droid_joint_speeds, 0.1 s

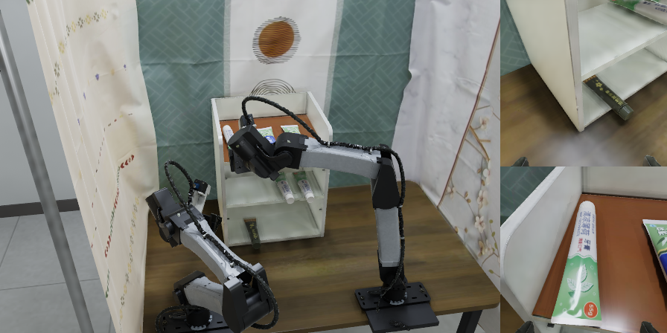R joints 73 102 108 -47 57 35, 260 106 361, 92 15 -35, 17 -99 1, 69. L joints 31 28 36 -57 56 44, 186 220 210, 74 -52 -43, -57 -82 0, 70. Camera -862 248 1061, 83 -12 -55, -15 -99 -1

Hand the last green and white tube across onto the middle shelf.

[0.00, 0.00, 0.01, 0.00, 0.00, 0.00, 0.25, -0.02, 0.49, 0.12, -0.29, 0.24, 0.67, 0.25]
